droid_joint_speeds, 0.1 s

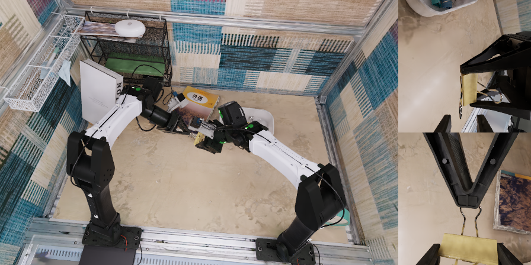R joints 36 99 79 -30 -25 -37, 332 18 181, 21 68 -70, 98 -19 11, 52. L joints -14 108 95 -66 53 7, 344 77 207, -10 -80 -60, -39 -52 76, 25. Camera -99 0 928, 52 3 -85, 8 -100 1

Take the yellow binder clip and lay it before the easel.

[0.00, 0.00, 0.00, 0.00, 0.00, 0.00, 0.57, -0.06, 0.00, -0.05, 0.14, -0.04, -0.08, 0.73]
